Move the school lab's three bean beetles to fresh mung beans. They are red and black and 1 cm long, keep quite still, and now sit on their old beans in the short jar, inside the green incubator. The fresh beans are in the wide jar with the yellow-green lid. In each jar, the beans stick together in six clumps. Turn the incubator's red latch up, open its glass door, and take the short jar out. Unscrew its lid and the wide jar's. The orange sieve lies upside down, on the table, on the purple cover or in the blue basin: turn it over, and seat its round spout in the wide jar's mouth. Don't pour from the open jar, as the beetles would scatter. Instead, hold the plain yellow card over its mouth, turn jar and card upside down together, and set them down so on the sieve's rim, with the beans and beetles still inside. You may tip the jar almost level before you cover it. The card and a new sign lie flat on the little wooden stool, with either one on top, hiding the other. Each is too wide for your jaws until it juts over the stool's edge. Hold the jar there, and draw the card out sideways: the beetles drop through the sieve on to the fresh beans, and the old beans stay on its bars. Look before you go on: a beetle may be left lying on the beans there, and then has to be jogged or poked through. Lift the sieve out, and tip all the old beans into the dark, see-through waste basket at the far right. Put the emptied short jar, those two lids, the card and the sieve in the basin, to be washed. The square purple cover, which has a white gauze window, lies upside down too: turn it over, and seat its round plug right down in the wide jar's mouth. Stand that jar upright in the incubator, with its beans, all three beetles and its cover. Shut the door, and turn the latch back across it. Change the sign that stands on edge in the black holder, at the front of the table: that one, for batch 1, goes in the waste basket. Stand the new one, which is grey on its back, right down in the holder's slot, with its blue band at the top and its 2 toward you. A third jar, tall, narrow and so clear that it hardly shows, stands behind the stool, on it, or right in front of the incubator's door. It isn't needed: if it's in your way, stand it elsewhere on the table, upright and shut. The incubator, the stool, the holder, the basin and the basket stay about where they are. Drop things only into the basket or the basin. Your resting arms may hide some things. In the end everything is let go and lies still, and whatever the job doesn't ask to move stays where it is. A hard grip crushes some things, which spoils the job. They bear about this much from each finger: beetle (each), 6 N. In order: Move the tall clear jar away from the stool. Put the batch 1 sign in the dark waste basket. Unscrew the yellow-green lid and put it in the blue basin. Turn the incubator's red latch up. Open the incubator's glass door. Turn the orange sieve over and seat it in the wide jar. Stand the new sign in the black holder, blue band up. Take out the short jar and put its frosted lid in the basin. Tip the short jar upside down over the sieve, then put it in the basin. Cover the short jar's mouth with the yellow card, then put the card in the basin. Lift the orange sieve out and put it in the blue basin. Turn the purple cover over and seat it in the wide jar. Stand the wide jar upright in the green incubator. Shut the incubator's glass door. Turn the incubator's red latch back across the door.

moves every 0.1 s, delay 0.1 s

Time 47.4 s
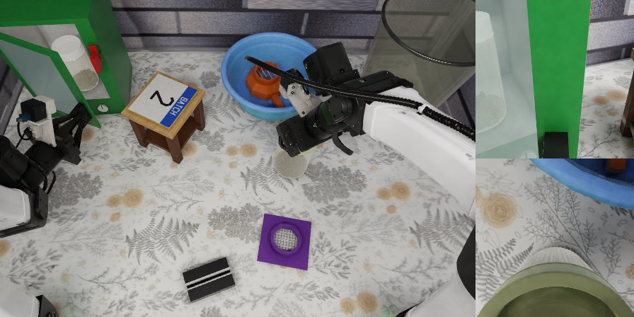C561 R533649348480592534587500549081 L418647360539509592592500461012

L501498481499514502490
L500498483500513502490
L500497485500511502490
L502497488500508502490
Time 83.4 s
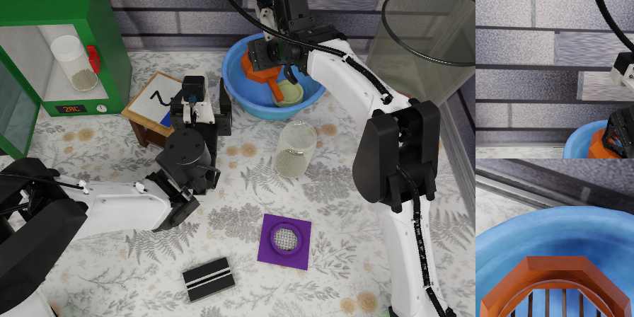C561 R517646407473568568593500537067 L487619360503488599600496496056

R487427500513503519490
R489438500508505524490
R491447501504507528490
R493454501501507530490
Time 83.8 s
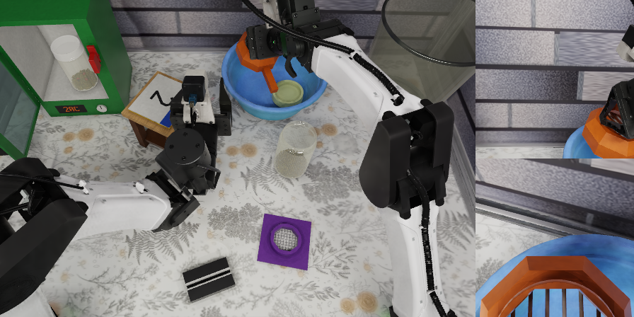C561 R514636407468562572594510533067 L487619360503488599600496496056

R494456501500508531490
R495454500500508532490
R497450501500508532490
R497446501500508532490
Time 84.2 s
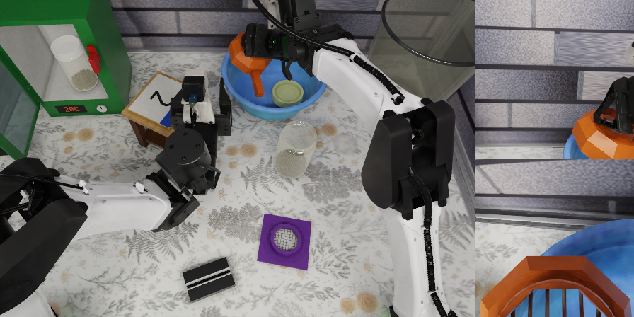C561 R512638406460560569591534523067 L487619360503488599600496496056

R495444501500507532490
R495443499499507531490
R495443497498506531490
R497441497497506530490
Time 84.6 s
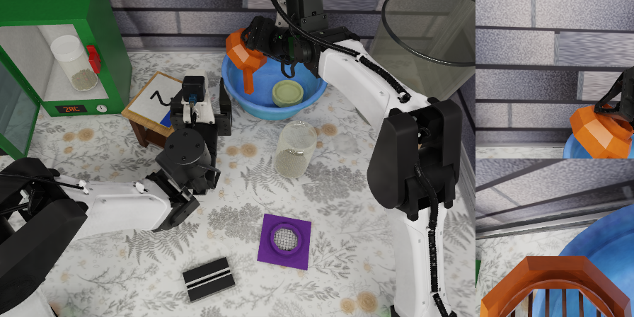C561 R511636406453556568582557510067 L487619360503488599600496496056

R498439496496506530490
R498438496496506530490
R498437495496505530490
R498436494496504530490
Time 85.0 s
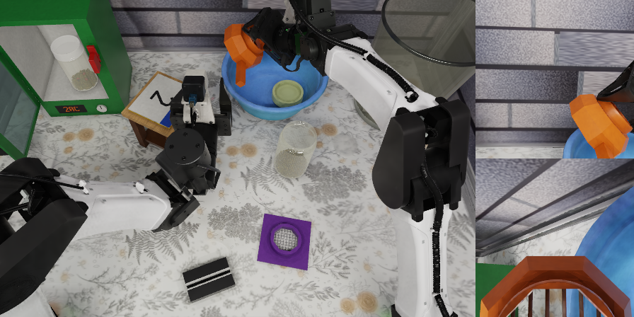C561 R511632405446552566566575495067 L487619360503488599600496496056

R499436493495504529490
R499440493495504529490 L500499500
R498442493494503529490
R496449492494503528490 L501500501501499500500
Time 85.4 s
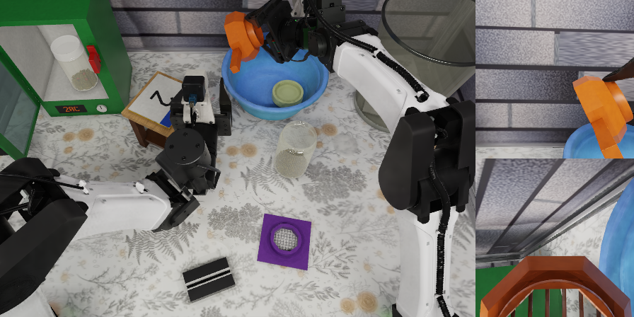C561 R511626404438547563546587480067 L487619360503488599600496496056

R495453493494502528490 L502501501502499501500
R494458491493502528490 L509498502504499503500
R494460492493501528490 L516492502507498504500
R494460491492501527490 L525486502510498506500
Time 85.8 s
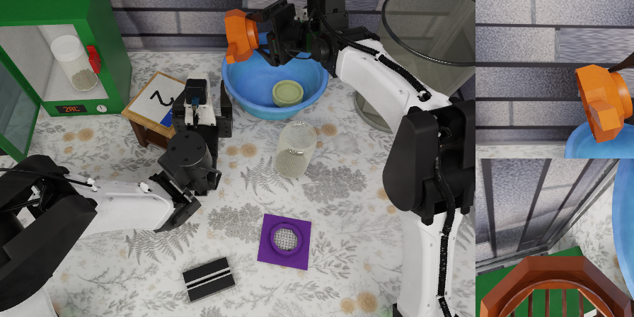C561 R509627402432542559525590464067 L487621361502487599600499497056

R495458491493501526490 L532481501513498507500
R496457490493501525490 L529480508512499506500
R496457490495500523490 L522480514510499505500
R498455493499500518490 L511481513507499503500
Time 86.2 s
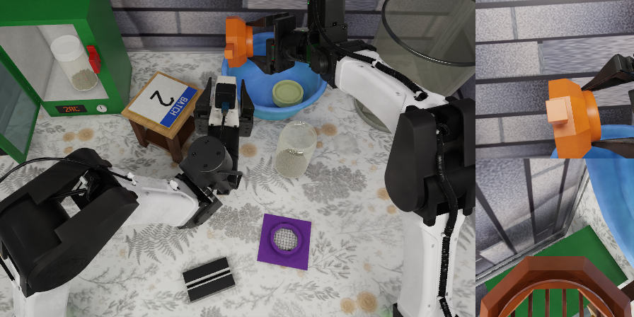C561 R508630399426538555505585447067 L497620362504479598600506497056

R499459496502499513490 L505482508505500501500
R500463498504499508490 L501486506503500500500
R501467499505499506490 L501487506
R501472500505499504490 L502486506
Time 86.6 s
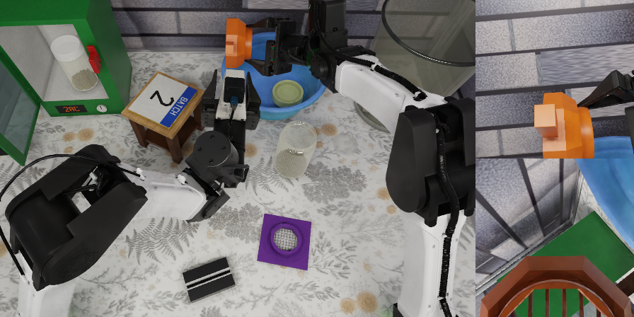C561 R507630398423536553497581441067 L499618364503476597600508499056

R501475500505499504490 L502487505
R501477500504499503490 L502489505
R501480501504499503490 L501489505502500500500
R501482501503499503490 L502488505
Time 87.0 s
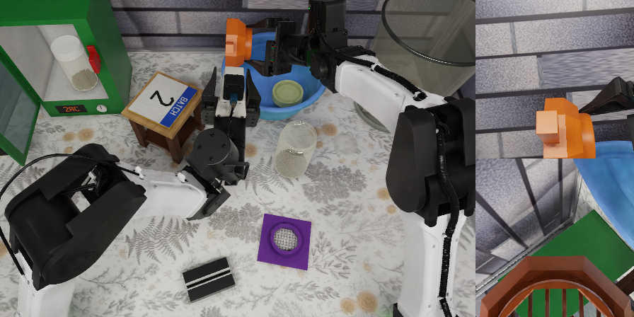C561 R507631398423536553496580440067 L499617365502475597600507499056

R501483501503499503490 L502488505
R501483501503499503490 L501490505
R501483501503499503490 L501491504
R502483501504499502490 L501492504
